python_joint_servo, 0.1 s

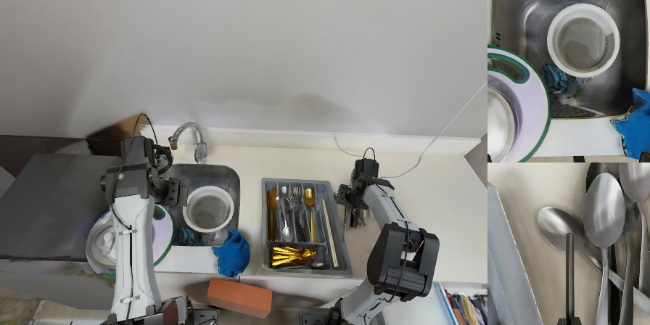R joints -12 101 74 -41 4 5, 396 -324 96, 36 -15 -92, -31 -95 3, 5. L joints 13 78 98 -85 6 12, 274 277 293, 43 -1 -90, 0 -100 1, 92. Camera -69 72 877, 63 0 -78, 3 -100 3
right.servo_j([-0.206, 1.762, 1.299, -0.722, 0.075, 0.095])
right.gripper.move(0.005)
left.servo_j([0.232, 1.358, 1.708, -1.486, 0.110, 0.211])
left.gripper.move(0.092)

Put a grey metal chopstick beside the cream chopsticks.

right.servo_j([-0.133, 1.657, 1.249, -0.708, 0.011, 0.002])
right.gripper.move(0.000)
